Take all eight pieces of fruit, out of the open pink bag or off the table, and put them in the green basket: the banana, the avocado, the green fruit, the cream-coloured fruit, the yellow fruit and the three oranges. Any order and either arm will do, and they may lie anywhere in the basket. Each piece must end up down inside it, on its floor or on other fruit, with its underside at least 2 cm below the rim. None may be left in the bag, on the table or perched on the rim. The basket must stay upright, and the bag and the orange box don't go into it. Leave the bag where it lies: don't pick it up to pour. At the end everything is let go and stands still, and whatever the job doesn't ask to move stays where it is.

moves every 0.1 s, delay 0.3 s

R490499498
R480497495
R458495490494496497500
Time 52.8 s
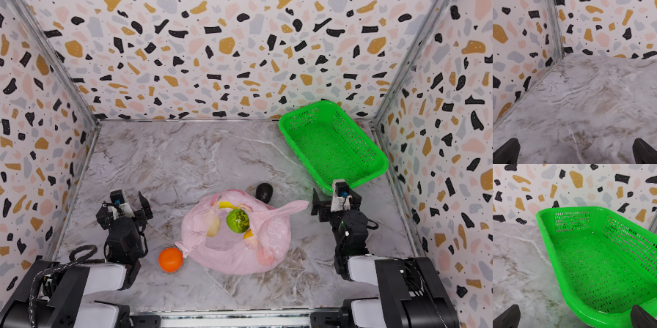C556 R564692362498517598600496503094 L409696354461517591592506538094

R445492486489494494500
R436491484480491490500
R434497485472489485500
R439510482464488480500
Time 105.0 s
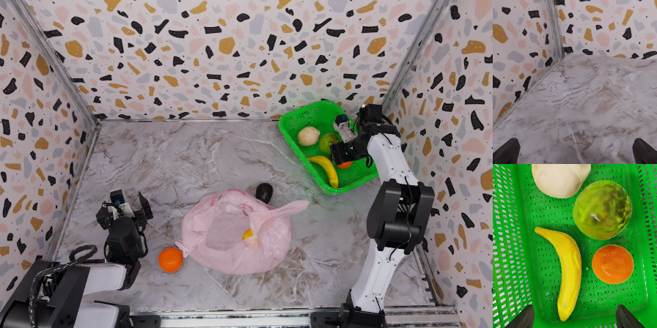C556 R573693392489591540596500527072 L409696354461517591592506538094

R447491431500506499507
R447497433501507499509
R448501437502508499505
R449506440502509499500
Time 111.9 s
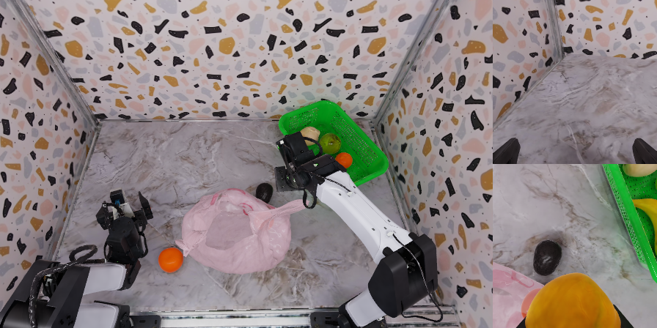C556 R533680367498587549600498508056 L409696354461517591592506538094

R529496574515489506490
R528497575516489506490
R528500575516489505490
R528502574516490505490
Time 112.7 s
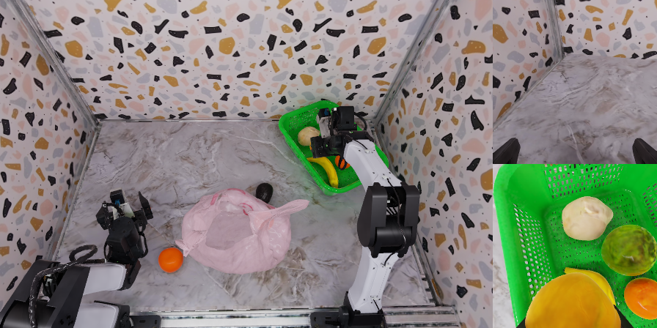C556 R564695407491581557599500515056 L409696354461517591592506538094

R515508552511493503490
R512517539506494502490
R506525524501496502490
R502530514497497502490
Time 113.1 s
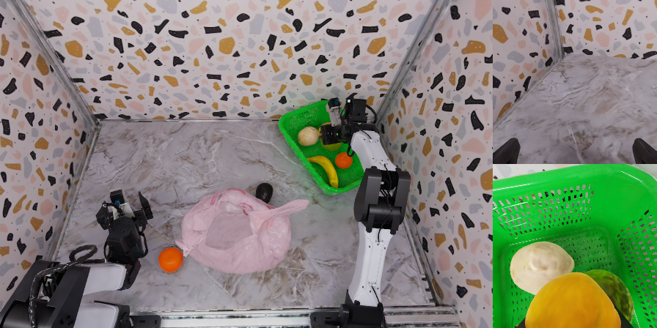C556 R576701431486572568598500520056 L409696354461517591592506538094

R499529505495498503490
R499529501494499502490
R500528496493499502490
R500527493493500502490
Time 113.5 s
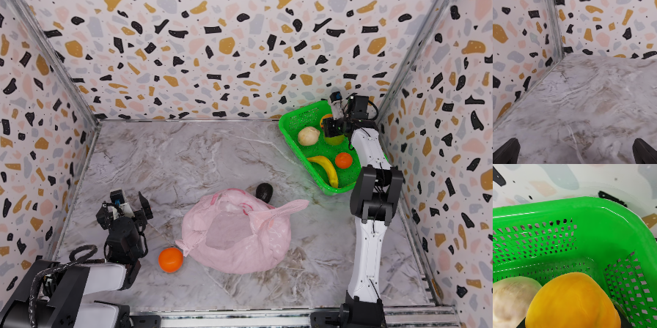C556 R577703439484568572597499523056 L409696354461517591592506538094

R501526491492500502519
R501526490492500501519
R501526490492500501517
R500519492494500502500
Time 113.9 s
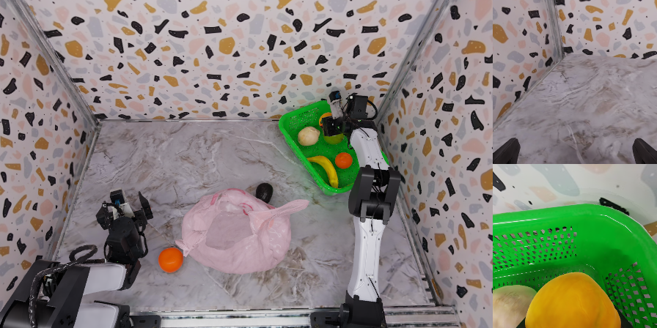C556 R577704441483567573597499524057 L409696354461517591592506538094

R499518493494500502500
R498517493494500502500
R495515494495500502500
R493512494495499502500
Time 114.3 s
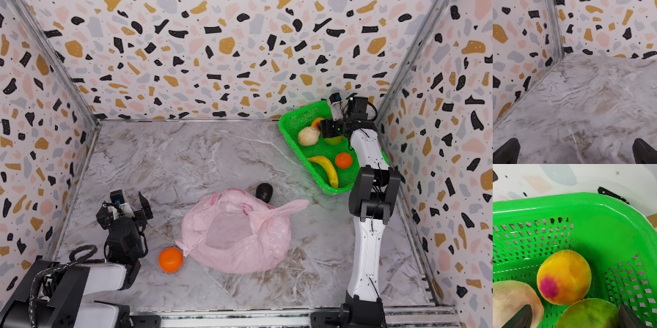C556 R578706441484568571597498524074 L409696354461517591592506538094

R493509495496499502500
R492505497497499502500
R493501498
R494493503
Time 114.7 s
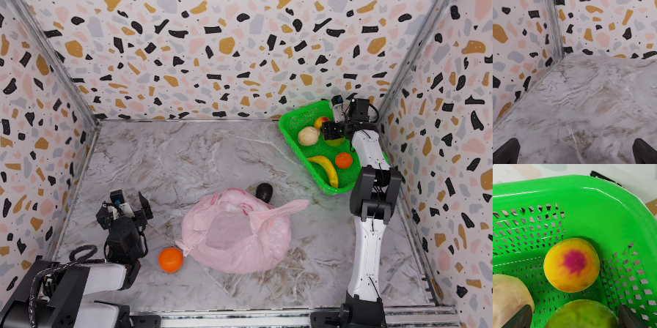C556 R580710439485571569598499522074 L409696354461517591592506538094

R497479509507499499500
R500471513510499499500
R501471514510499499500
R502472513510499499500
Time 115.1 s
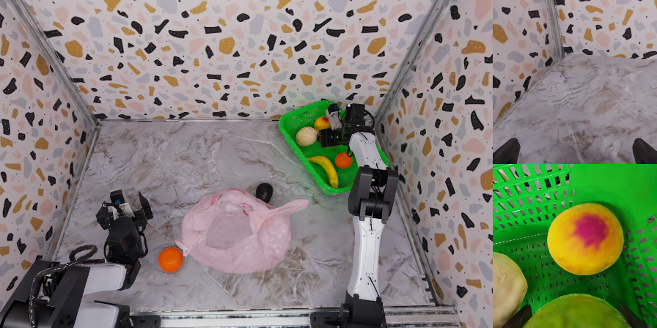C556 R578718436483577561597504522074 L409696354461517591592506538094

R502474511509500499500
R502476509507500498500
R502480506505500499500
R502484503503500499500
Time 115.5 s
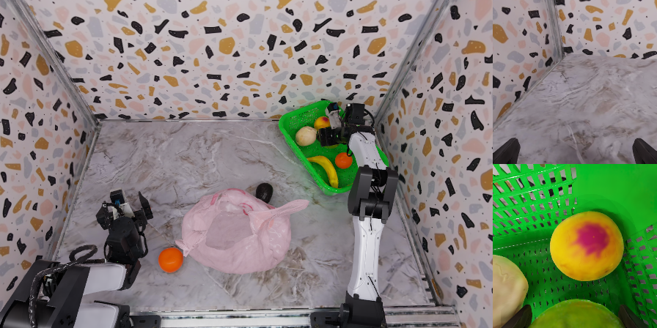C556 R578717437482575563597504523074 L409696354461517591592506538094

R501489502
R501494501
hold
R501502499
